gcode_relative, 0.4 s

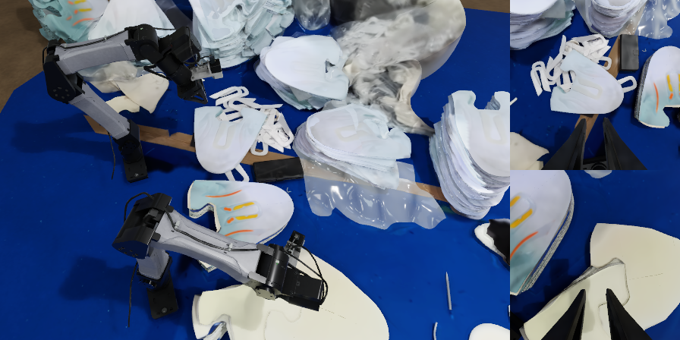R 308 -372 137, 31 27 -91, 65 -76 0, 30. L 277 195 249, 49 -8 -87, -17 -98 -1, 25. Camera 152 -579 960, 21 53 -82, 94 -35 1

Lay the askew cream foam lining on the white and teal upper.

T1 G91 G1 X2.0 Y-1.2 Z0.9 A-0.3 B-0.6 C0.0 S29.9
T2 G91 G1 X0.7 Y0.1 Z0.7 A-0.1 B-0.2 C0.4 S26.4
